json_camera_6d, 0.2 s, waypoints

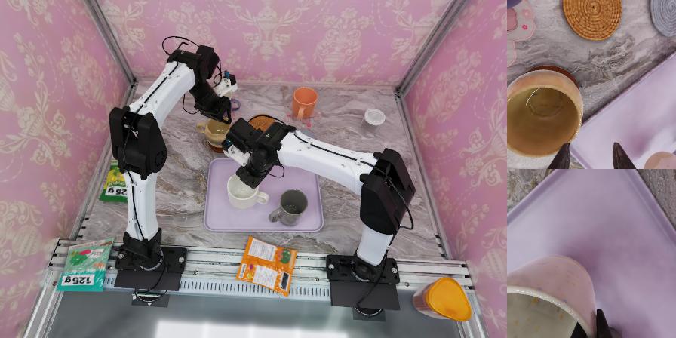R -8 23 802, -20 34 92, 62 -68 38, 8. L -96 -161 874, 36 42 83, 79 33 -51, 35. Camera 841, 0 -49 -87
{"right": {"position": [-0.008, 0.023, 0.802], "rotation": [-0.755, -0.651, 0.074, 0.624, -0.681, 0.383], "gripper": 0.008}, "left": {"position": [-0.096, -0.161, 0.874], "rotation": [0.493, -0.843, 0.216, 0.793, 0.332, -0.511], "gripper": 0.035}}

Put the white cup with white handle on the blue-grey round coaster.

{"right": {"position": [0.005, -0.011, 0.825], "rotation": [-0.731, -0.674, 0.101, 0.659, -0.660, 0.361], "gripper": 0.000}, "left": {"position": [-0.096, -0.161, 0.874], "rotation": [0.493, -0.843, 0.216, 0.793, 0.332, -0.511], "gripper": 0.035}}
